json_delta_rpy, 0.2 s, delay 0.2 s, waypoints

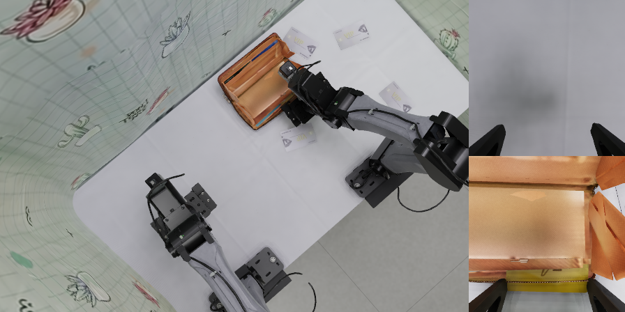R 271 -180 23, 41 -1 -91, 2 -100 1, 86. L 241 224 118, 25 0 -97, 0 -100 0, 91. Camera 173 115 1280, 7 -5 -100, -65 -76 0

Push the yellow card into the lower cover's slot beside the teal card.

{"right": {"position": {"x": 1.4, "y": 1.6, "z": -0.1}, "rotation": {"roll": 0.4, "pitch": -0.1, "yaw": -0.5}, "grip": 0.86}, "left": {"position": {"x": -0.1, "y": 0.0, "z": -0.1}, "rotation": {"roll": 0.2, "pitch": -0.4, "yaw": 0.1}, "grip": 1.00}}
